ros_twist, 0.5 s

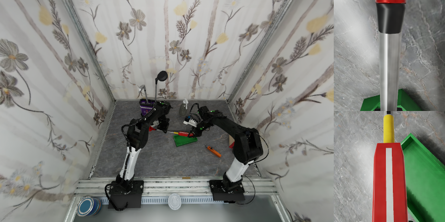R 299 -100 124, -12 60 -79, 84 -37 -41, 27. L 354 69 80, -19 -20 -96, 94 -34 -11, 12. Camera -112 73 897, 63 -2 -78, -1 -100 1

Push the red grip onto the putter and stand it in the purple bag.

right_twist: {linear: {x: 0.006, y: 0.021, z: -0.006}, angular: {x: 0.00, y: 0.00, z: 0.00}}
right_gripper: {position: 0.000}
left_twist: {linear: {x: 0.002, y: -0.001, z: 0.000}, angular: {x: -0.01, y: -0.01, z: -0.01}}
left_gripper: {position: 0.000}
